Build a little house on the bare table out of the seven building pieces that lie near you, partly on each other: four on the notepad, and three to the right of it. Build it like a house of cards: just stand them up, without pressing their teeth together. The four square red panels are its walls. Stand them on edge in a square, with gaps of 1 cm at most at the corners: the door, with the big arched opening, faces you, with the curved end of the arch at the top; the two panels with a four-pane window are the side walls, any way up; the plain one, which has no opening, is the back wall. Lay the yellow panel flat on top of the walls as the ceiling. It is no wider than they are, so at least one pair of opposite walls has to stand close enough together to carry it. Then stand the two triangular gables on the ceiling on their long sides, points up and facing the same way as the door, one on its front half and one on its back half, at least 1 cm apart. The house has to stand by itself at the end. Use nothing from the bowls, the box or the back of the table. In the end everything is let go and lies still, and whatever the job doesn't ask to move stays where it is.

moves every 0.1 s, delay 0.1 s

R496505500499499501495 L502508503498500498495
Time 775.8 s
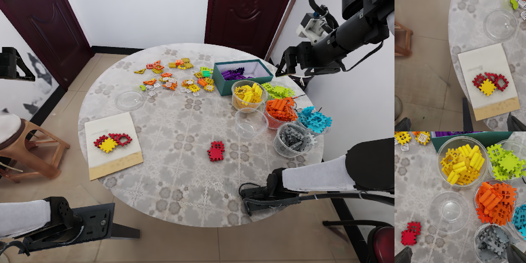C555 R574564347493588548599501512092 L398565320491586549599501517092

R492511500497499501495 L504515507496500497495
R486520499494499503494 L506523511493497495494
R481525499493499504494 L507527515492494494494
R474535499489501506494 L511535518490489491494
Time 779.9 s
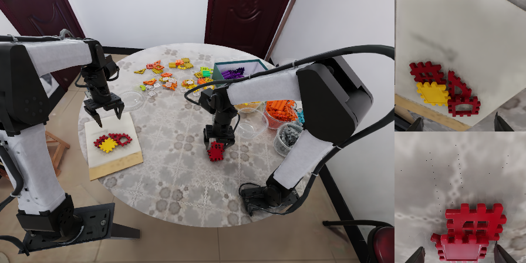C555 R528637322498598482600502500066 L427624338497597475564521574067

R501507497
R502506497
R502504497
R501502497
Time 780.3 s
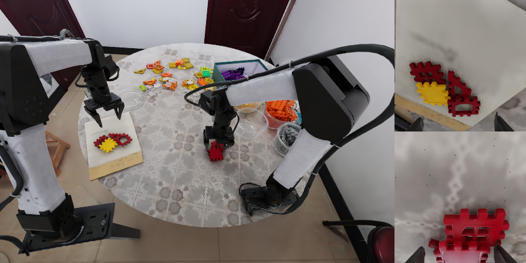C555 R528639322499598481600501500066 L427624338497597475564521574067

R501501498
R501501498
R501501498
R501501498
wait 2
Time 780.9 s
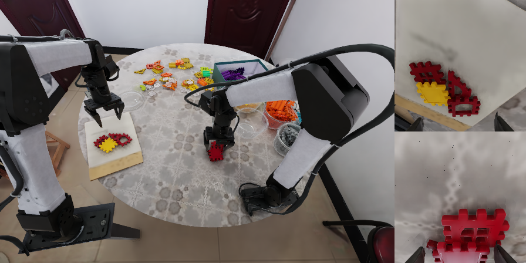C555 R528639322499598481600501500066 L427624338497597475564521574067

hold
R500500499500500500495
R500500499500500500495
R500500499500500500494
R500500499500500500494
R500500500500500500494
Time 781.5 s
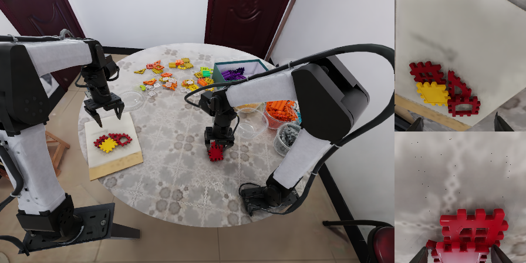C555 R528639322499598481600501500057 L427624338497597475564521574067

R499500500500500501494
R499500500500500501494
R499500500500500500494
R499500500500500501494
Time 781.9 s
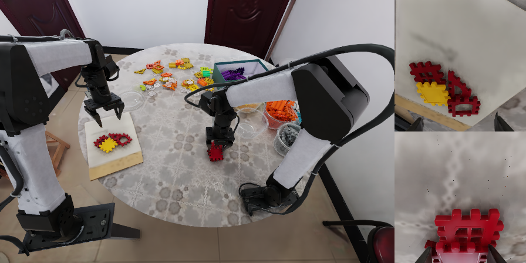C555 R529639322499598481600501500051 L427624338497597476564521574067

R499500500500500501495
R499500500500500501495
R499500500500500501507
hold
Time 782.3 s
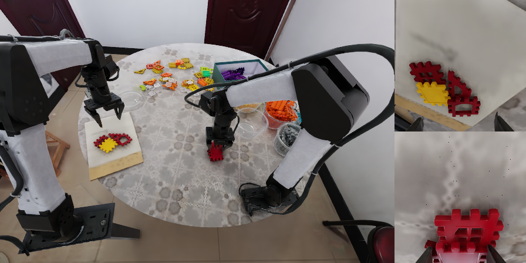C555 R529639322499598481600501500050 L427624338497597476564521574067

R497493502502500503500
R495486505505500505500
R493479507507500507500
R493473509509500507500
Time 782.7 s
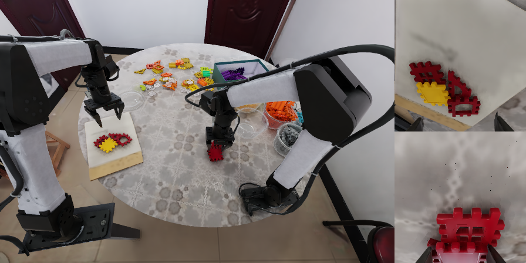C555 R528638322497598482600503499050 L427624338497597476564521574067

R493467514512499504500
R492464517513497501500
R485465523520494499500
R477466531528492499500
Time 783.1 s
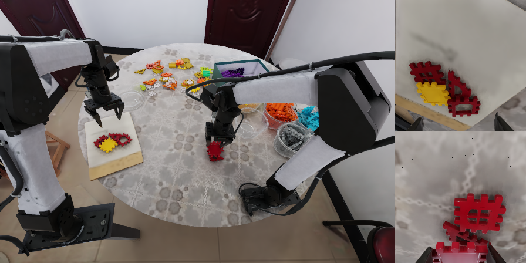C555 R525632323492599489600508502050 L427624338497597476564521574067

R471468536535491497500
R465468542541491497500
R463477542544491495500
R464484540545492493500
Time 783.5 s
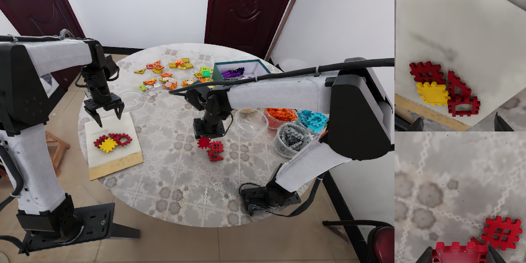C555 R512627330490598518598507519050 L427624338497597476564521574067

R462483537546496494500
R462484533546499494500
R464480528545503497500
R468477524544505499500
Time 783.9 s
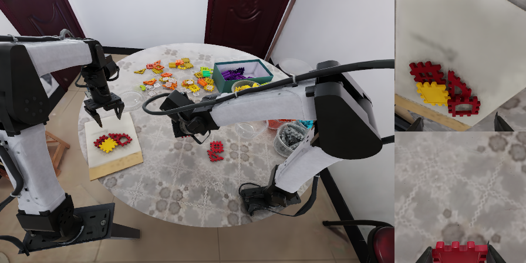C555 R489621340478575563595502531050 L427624339497597476564521574067

R477480519540508499500
R483484514536511499500
R491492511531513499500
R496497509527514500500
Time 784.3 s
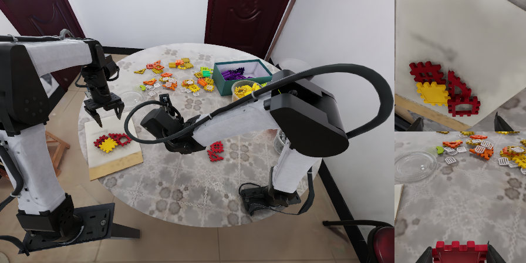C555 R475617343473543586596503528050 L427624339497597476564521574067

R504504509522514498500
R508510510517514497500
R514513515513513495500
R517515520509513494500
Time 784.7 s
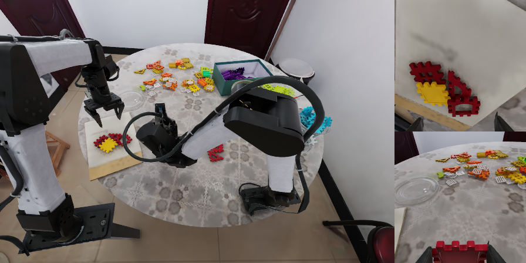C555 R472619345478526594597506522050 L427624339497597476564521574067

R512514513506508494500
R506512508504504495500
R504505505503503496500
R505503504502504495500
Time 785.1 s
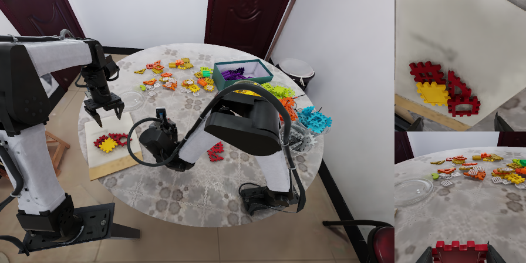C555 R473624346480522596598504519050 L427624339497597476564521574067

R505501504501504496500
R505500504501504497500
R505499504502504498500
R505498504502504498500
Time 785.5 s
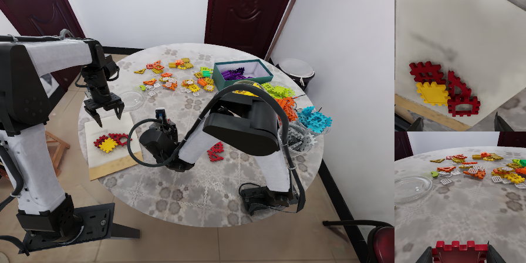C555 R473624346481522596598502519050 L427624339497597476564521574067

R505498504502504498500
R503498504501503499500
R501498503
R500497503
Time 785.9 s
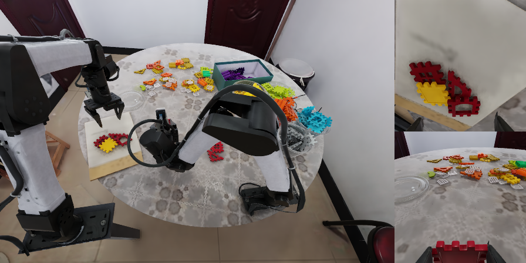C555 R474625347483522596599500517050 L427624339497597476564521574067

R499497503
R498497502
R498498501
hold
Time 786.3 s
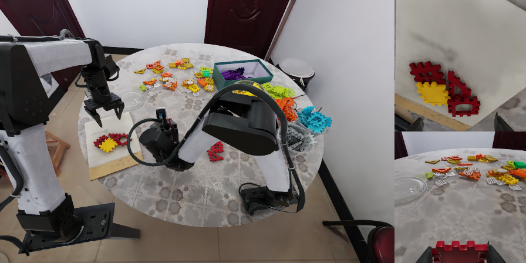C555 R474624347484521596599500516050 L427624339497597476564521574067

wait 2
R499503501
R499506501
R498507502501500501500
R496506503
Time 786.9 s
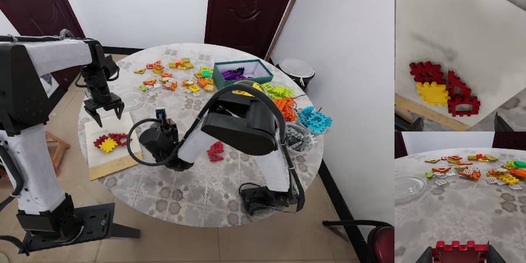C555 R474625348484521596599500516050 L427624339497597476564521574067

R496506503
R498506502
R499505501
R499505501
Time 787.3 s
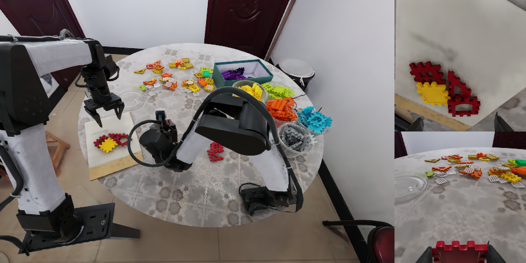C555 R473628348485521597599500516050 L427624339497597476564521574067

R499504501
R499504501
R499504500
R499504500
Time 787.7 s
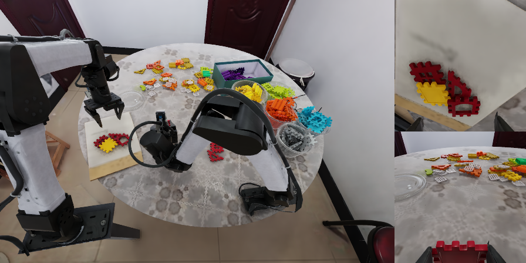C555 R473629349485521597599500516050 L427624339497597476564521574067

R500505499
R502506499
R502505499
R503505499
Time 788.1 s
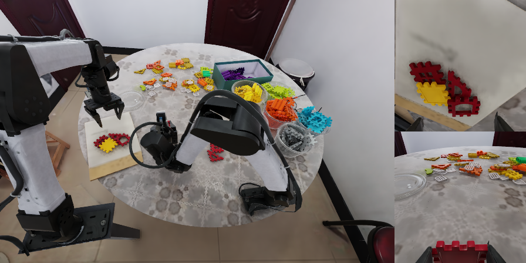C555 R473630349485520597599501516050 L427624339497597476564521574067

R503504499
R503504499
R503504499
R503504498
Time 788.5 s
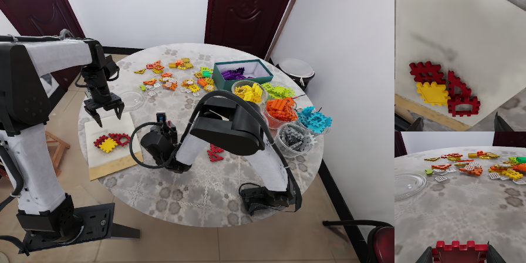C555 R473630349484520597599502516050 L427624339497597476564521574067

R503505498
R503505498
R502504499
R502503499
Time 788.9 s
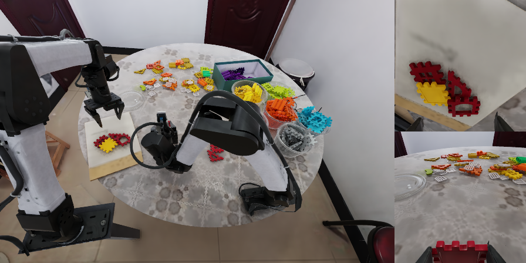C555 R474630349484520597599502516050 L427624339497597476564521574067

R502503499
R501503499
R501503499
R501503499
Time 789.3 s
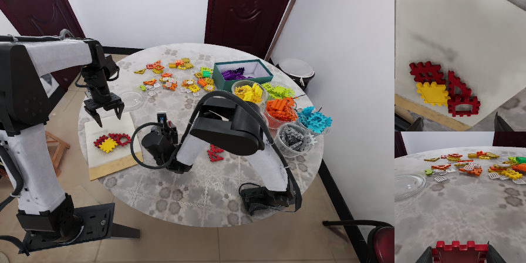C555 R474630349484519597599502516051 L427624339497597476564521574067

R501503499
R501503499
R501503499
R501503499
R501503499
R501503499
R501502499
R500502499
hold
R500501500500500499540
R500501500500500499540
R497495501501501502521
R494489502501501504500
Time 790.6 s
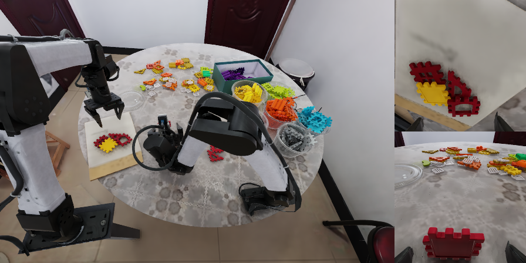C555 R475634348485522596599497516090 L427624339497597476564521574067

R494489502501501504500
R494488502501501505500
R494488502502501505500
R495489502501501504500
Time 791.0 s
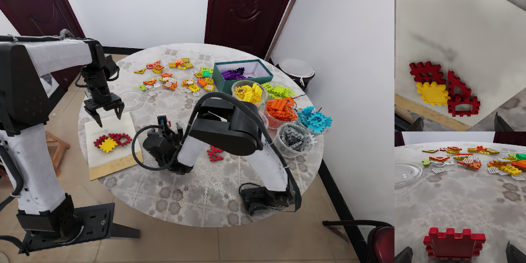C555 R475633348485522596599497516091 L427624339497597476564521574067

R497491501501501503500
R497482501502501506500
R496472502503501508500
R496464502503501509500
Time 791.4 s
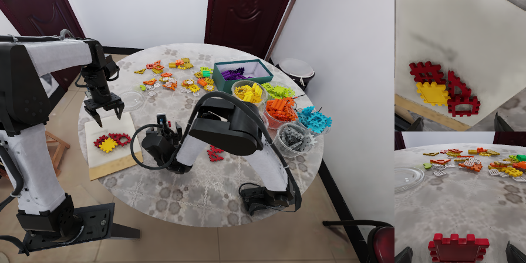C555 R474632348485521597599499516091 L427624339497597476564521574067

R496462501503500510500
R496463501503500510500
R497464501503500509500
R502476489500499503500 L502504497
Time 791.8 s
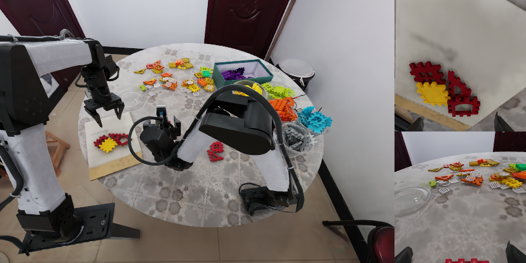C555 R472621349483517597598508516091 L427624339497597476564521574067

R506487477498498497500 L504508494498500500500
R508496472494496494500 L513507491499500499500
R509502471491494493500 L521504490501499498500
R514504477488494494495 L526501488
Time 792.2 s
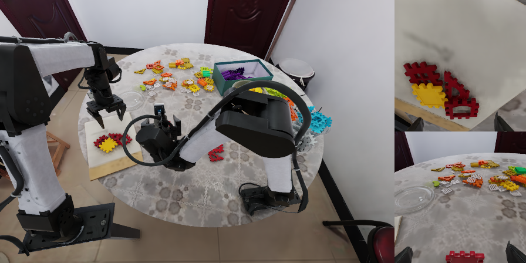C555 R473617343482521596598502518091 L429627338496597476565521573067

R517506480484493494495 L527495486
R526512487480494493494 L516497491501497500500
R533517492476496493494 L506503496501497501500
R535517495473498494494 L499503498501497501500
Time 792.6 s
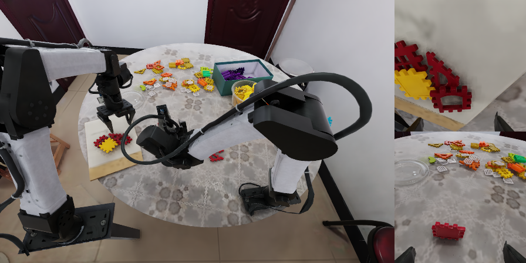C555 R481618338482540590597490524083 L437629335497597476566520573067

R536515497470500495494 L498501496
R542517492465502495494 L498499496
R545517489462505495494 L498499496
R547513485459508498494 L498499497
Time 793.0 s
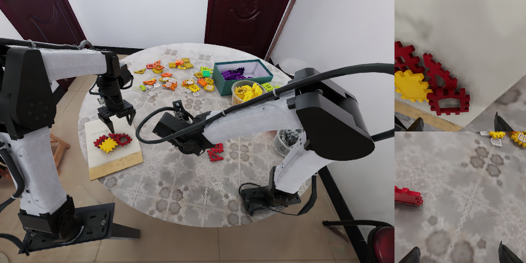C555 R499624337496570572595481525074 L437629335497597476565520573067

R548511481457510500500 L498498497
R544506478455512504500 L498497498
R539502477455514506500 L499497499
R528502480457513509500 L499497500
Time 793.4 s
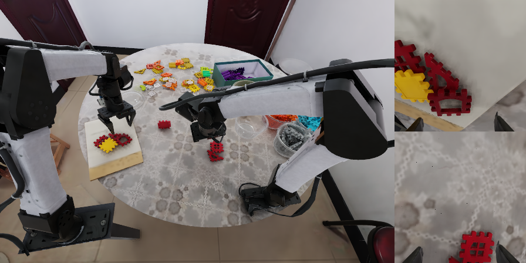C555 R521627333512594533597482516070 L437630335497597475564521574067

R520505483460512511500 L499496501
R511510489467509512500 L499497501
R507515493472507512500 L499498501
R499515496481503511500
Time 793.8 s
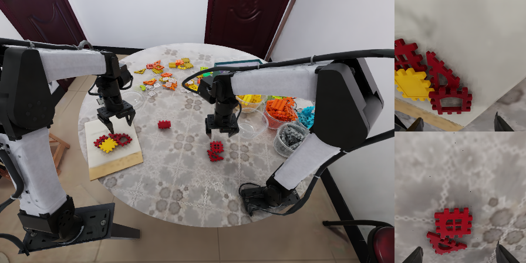C555 R532628330508600495600492502070 L437629335497597476564520574067

R494515499489501510500
R492511498493498507500
R495508497495498504500
R498507496495498502500
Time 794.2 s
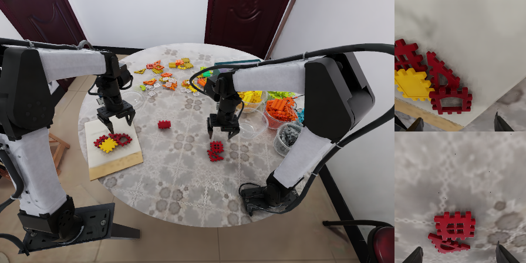C555 R531630331500599485600500499070 L437629335497597476564520574067

R498507496496499502500
R499507496496499502500
R499507497496499501500
R500506497497499501500
